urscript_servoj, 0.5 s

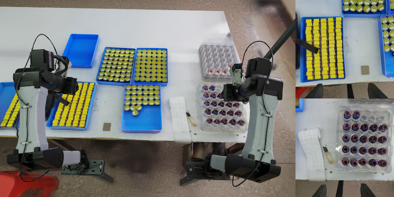R joints -13 76 95 -84 -7 -12, 267 -350 277, 43 2 -90, 1 -100 -2, 46. L joints 8 77 98 -84 5 10, 277 337 285, 45 -2 -89, -5 -100 0, 61. Camera -136 -14 913, 51 1 -86, 3 -100 0
servoj([-0.2182, 1.3317, 1.6621, -1.4724, -0.1156, -0.2038]) # right
rq_move(129) # right
servoj([0.1451, 1.3497, 1.7065, -1.4661, 0.0879, 0.1728]) # left
rq_move(87) # left

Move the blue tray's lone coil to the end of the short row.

servoj([-0.1914, 1.3681, 1.5188, -1.4360, -0.0657, -0.1761]) # right
rq_move(150) # right
servoj([-0.1524, 1.3754, 1.5410, -1.3718, -0.0328, -0.1318]) # left
rq_move(89) # left
